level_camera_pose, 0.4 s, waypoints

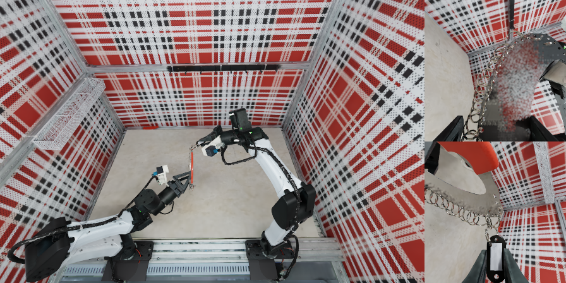R -47 558 462, -90 40 14, -30 -83 47, 21. L -107 651 354, 70 -7 71, 17 -95 -26, 71. Camera 894, -1 77 64, 100 2 0
R488639365410540514470417547021 L473663339570493571517405474071

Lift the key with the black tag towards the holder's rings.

R488639364409540512470417547004 L473663338571493570517405474040
